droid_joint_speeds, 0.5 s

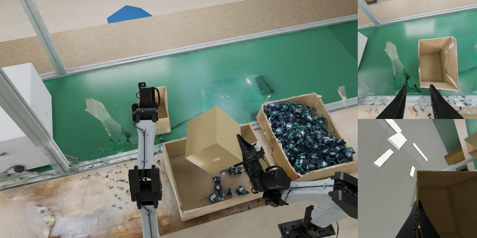R joints 56 83 32 79 37 111, 295 -60 335, 90 24 38, 12 69 -71, 3. L joints -9 124 121 -46 -12 -3, 572 255 218, 68 11 -73, 2 -99 -13, 45. Camera -154 251 1205, 54 -12 -83, -21 -98 0

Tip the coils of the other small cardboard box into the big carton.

[0.00, 0.02, -0.02, -0.02, -0.03, 0.02, 1.00, 0.00, 0.00, 0.00, 0.00, 0.00, 0.00, 0.52]
